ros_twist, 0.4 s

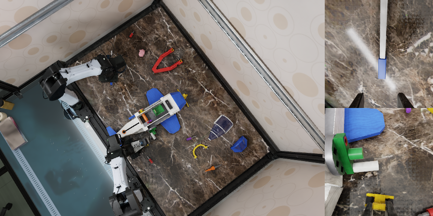R 177 -100 80, 69 -15 -71, -19 -98 3, 15. L 231 310 70, -12 5 -99, 81 -57 -13, 38. Camera 262 -157 1346, 9 12 -99, 81 -59 0

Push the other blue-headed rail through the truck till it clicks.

right_twist: {linear: {x: 0.052, y: 0.048, z: 0.204}, angular: {x: -0.08, y: 0.71, z: 0.70}}
right_gripper: {position: 0.000}
left_twist: {linear: {x: 0.001, y: 0.000, z: -0.001}, angular: {x: 0.00, y: 0.00, z: 0.00}}
left_gripper: {position: 0.036}
